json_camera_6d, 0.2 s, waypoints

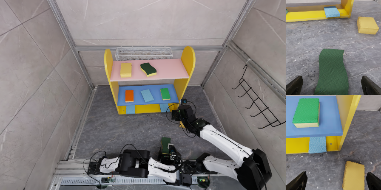R 264 119 830, 4 -22 97, 100 -2 -5, 91. L 166 365 771, 9 -41 91, 100 8 -6, 90. Camera 888, 0 -64 -77
{"right": {"position": [0.264, 0.119, 0.830], "rotation": [-0.027, -0.975, -0.223, 0.999, -0.017, -0.048], "gripper": 0.091}, "left": {"position": [0.166, 0.365, 0.771], "rotation": [0.047, -0.907, -0.419, 0.995, 0.078, -0.058], "gripper": 0.090}}

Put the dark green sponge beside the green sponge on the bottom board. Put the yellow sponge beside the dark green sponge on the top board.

{"right": {"position": [0.304, 0.159, 0.871], "rotation": [0.079, -0.959, -0.271, 0.987, 0.113, -0.111], "gripper": 0.092}, "left": {"position": [0.166, 0.364, 0.770], "rotation": [0.046, -0.906, -0.420, 0.995, 0.078, -0.059], "gripper": 0.092}}
